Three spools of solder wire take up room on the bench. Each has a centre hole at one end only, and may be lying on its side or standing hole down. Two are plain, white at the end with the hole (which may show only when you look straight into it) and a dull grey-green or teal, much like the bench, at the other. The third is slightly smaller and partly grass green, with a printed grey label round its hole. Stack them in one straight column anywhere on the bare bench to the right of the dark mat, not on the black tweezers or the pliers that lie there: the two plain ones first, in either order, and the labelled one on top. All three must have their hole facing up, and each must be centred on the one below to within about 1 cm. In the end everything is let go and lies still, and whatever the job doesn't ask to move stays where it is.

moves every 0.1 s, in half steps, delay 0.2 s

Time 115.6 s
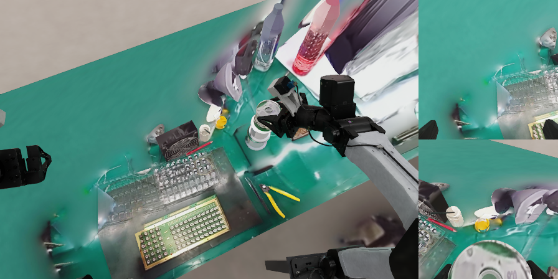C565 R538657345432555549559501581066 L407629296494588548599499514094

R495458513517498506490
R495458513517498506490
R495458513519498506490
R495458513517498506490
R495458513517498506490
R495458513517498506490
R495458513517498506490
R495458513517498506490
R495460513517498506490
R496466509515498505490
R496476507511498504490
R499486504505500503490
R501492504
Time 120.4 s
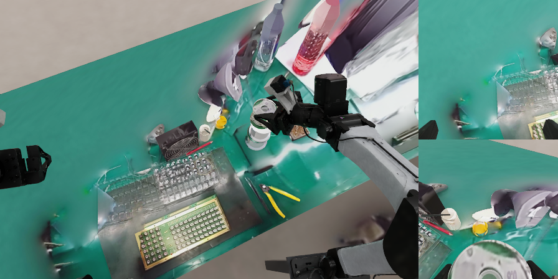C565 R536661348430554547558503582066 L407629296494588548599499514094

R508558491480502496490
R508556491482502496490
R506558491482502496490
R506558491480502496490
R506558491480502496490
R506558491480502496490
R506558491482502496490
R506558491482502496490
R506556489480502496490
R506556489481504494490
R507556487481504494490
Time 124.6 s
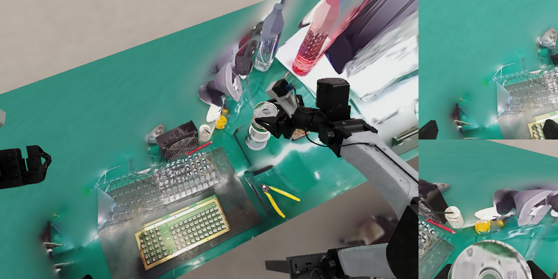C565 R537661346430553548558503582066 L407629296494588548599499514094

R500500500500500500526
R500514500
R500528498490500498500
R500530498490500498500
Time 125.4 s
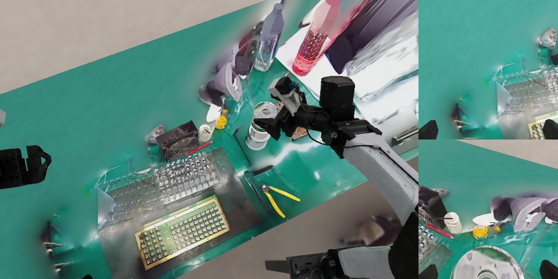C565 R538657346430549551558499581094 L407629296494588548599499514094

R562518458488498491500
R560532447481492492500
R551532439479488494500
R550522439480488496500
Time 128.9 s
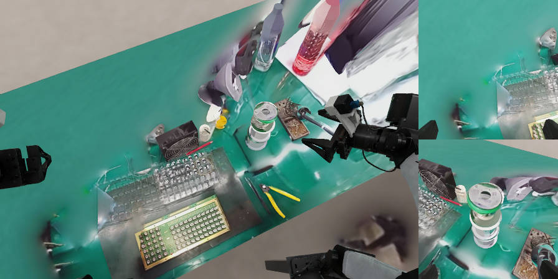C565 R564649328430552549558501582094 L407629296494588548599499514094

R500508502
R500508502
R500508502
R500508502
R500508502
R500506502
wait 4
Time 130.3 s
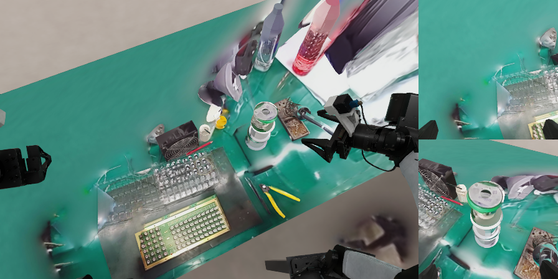C565 R564650328429552548558503582094 L407629296494588548599499514094

hold
hold
hold
hold
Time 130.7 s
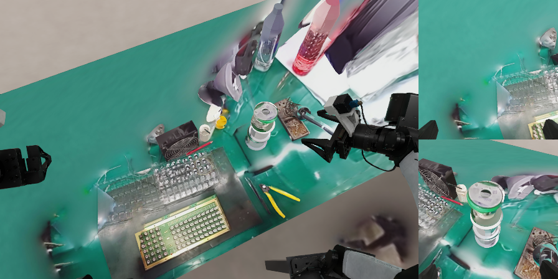C565 R564650328429552548558503582094 L407629296494588548599499514094

hold
hold
hold
hold
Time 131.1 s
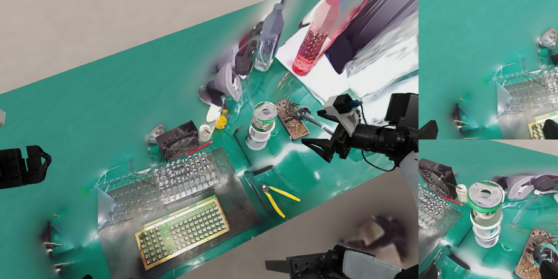C565 R564650328429552548558503582094 L407629296494588548599499514094

done
